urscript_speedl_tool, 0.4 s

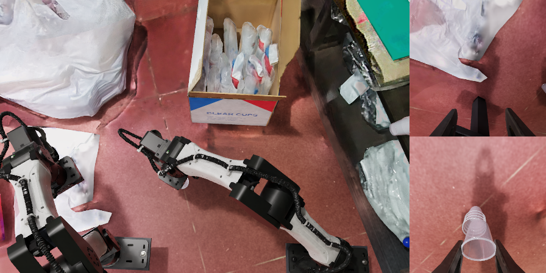R -75 1098 228, -5 100 3, 52 0 86, 36. L -354 995 180, 0 100 1, 84 0 54, 55. Camera 1211, 0 96 30, 100 0 0

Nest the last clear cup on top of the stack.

speedl(in_tool([0.000, -0.001, 0.000, 0.00, 0.00, 0.00]), a=5) # right
rq_move(164) # right
speedl(in_tool([0.000, 0.000, 0.000, 0.00, 0.00, 0.00]), a=5) # left
rq_move(108) # left
